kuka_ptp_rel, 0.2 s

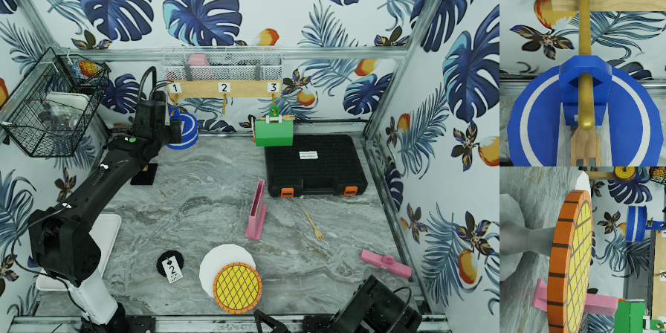R joints 133 94 36 -70 79 36, 14 -82 126, 80 58 -17, 12 11 99, 34. L joints -11 103 97 -25 -15 -8, 519 188 294, 87 0 -50, 0 -100 0, 48. Camera -127 -58 898, 63 0 -78, -1 -100 0

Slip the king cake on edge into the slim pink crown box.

R: PTP_REL {A1 -0.69, A2 -1.33, A3 -0.95, A4 4.60, A5 0.40, A6 -4.80}
R: GRIP(35.0)
L: GRIP(48.4)
